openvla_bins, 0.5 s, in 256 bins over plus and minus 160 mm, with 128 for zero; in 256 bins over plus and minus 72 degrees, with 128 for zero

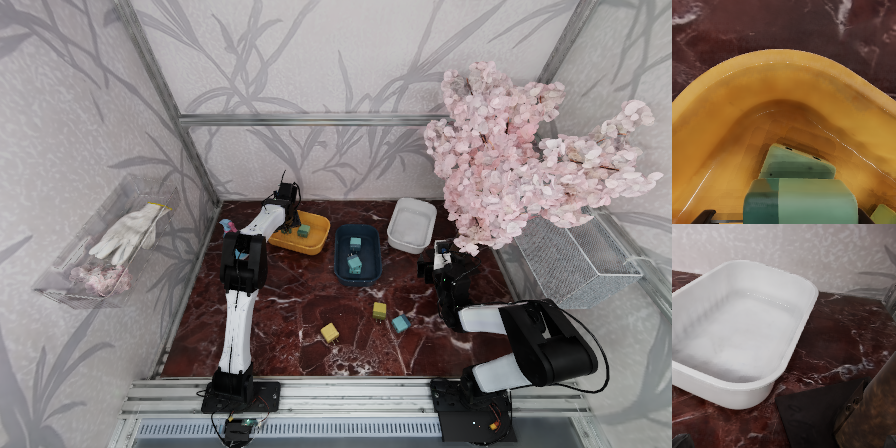R 331 108 900, 11 -55 83, 98 -8 -18, 93. L -200 0 1071, -18 19 97, 94 -25 22, 62. Camera 879, 0 -64 -77

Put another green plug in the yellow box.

128 128 128 128 128 128 255 127 129 130 128 128 128 212
